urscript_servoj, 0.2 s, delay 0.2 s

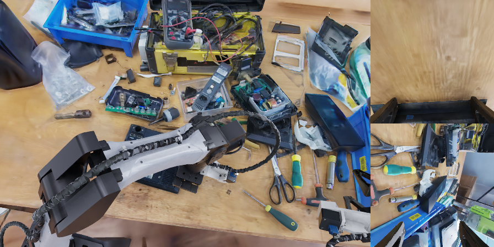R joints -13 47 39 -33 -24 -109, 272 -301 182, 76 25 -60, 58 18 80, 70. L joints -46 124 92 -65 -5 47, 271 48 16, -1 15 -99, -100 7 2, 93. Camera 99 16 701, 41 10 -91, 24 -97 0
servoj([-0.2226, 0.8266, 0.6841, -0.5766, -0.4190, -1.9085]) # right
rq_move(64) # right
servoj([-0.8081, 2.1558, 1.5998, -1.1367, -0.0945, 0.8242]) # left
rq_move(0) # left

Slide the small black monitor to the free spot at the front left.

servoj([-0.2224, 0.8251, 0.6789, -0.5775, -0.4230, -1.9093]) # right
servoj([-0.6209, 2.0573, 1.4650, -1.1708, -0.1620, 0.7416]) # left
